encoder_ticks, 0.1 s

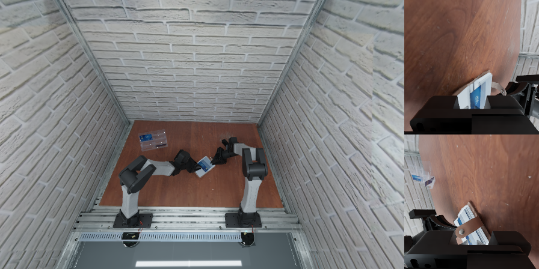R joints 3 119 72 -32 -50 17, 342 -150 39, 8 77 -64, -13 -63 -77, 19. L joints -41 115 56 17 8 -82, 315 -64 24, 45 -59 -66, 40 -53 75, 13. Camera -118 -52 935, 62 -2 -78, -1 -100 2
2078,3407,2865,1681,1484,2238,19,1580,3360,2683,2244,2144,1109,13

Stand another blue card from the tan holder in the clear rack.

2078,3407,2865,1681,1484,2238,20,1573,3389,2714,2281,2145,1101,13
